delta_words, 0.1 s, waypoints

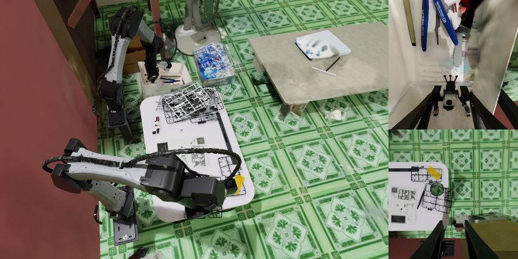R 36 729 207, 39 92 9, 23 -1 -97, 39. L -244 1080 1041, -11 99 -9, 30 -5 -95, 62. Camera 1223, 0 85 53, 100 0 0

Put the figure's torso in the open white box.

R right 0 tipaway 0 open 1 L right 6 down 12 away 20 tipaway 4 ccw 1 tipright 2 close 5
